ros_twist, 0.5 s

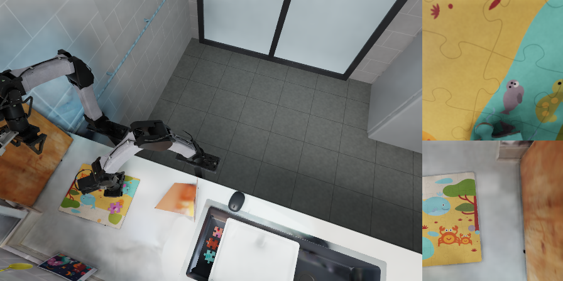R 275 -295 500, 47 1 -88, -1 -100 -2, 92. L 269 -26 228, 3 -8 -100, -94 -35 0, 44. Camera 392 458 1323, -41 -15 -90, -34 94 0

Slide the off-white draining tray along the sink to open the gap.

right_twist: {linear: {x: 0.000, y: 0.000, z: 0.000}, angular: {x: 0.00, y: 0.00, z: 0.00}}
right_gripper: {position: 0.092}
left_twist: {linear: {x: -0.001, y: 0.000, z: -0.001}, angular: {x: 0.01, y: 0.01, z: 0.00}}
left_gripper: {position: 0.062}
